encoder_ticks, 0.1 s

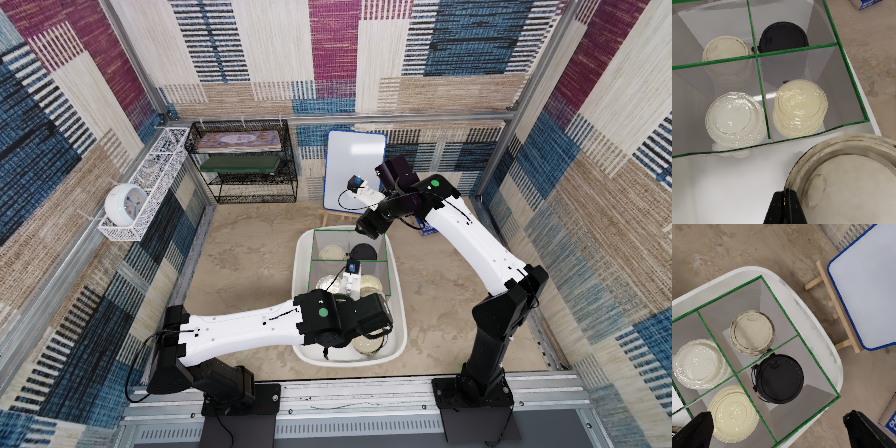R joints 33 104 118 -67 -7 -21, 373 -44 301, 42 42 -80, 80 -59 11, 78. L joints -78 83 75 -58 -39 -56, 172 10 226, 66 -19 -73, -25 -97 2, 3. Camera -138 43 891, 64 0 -77, -3 -100 -2
2425,3229,3391,1283,1971,1814,78,1159,2996,2907,1389,1608,1415,3

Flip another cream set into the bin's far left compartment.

2409,3241,3429,1264,1914,1851,92,1199,2906,2875,1568,1559,1485,0
